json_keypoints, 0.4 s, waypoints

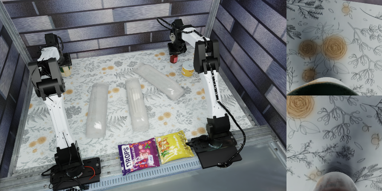R 582 -300 76, 43 -4 -90, -2 -100 3, 49. L 593 360 99, 60 5 -80, 9 -100 0, 65. Camera -355 103 851, 63 -14 -76, -21 -98 0
{"right": {"points": [530.6, -295.1, 184.1, 582.5, -265.5, 74.4, 581.2, -334.1, 76.8]}, "left": {"points": [521.9, 353.4, 195.2, 597.3, 317.3, 99.1, 589.7, 402.2, 99.0]}}

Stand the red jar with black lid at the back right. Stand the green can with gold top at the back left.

{"right": {"points": [535.0, -294.3, 170.7, 588.7, -266.5, 63.4, 589.7, -321.3, 63.7]}, "left": {"points": [523.9, 350.3, 176.5, 598.4, 320.2, 80.3, 592.3, 392.2, 80.2]}}
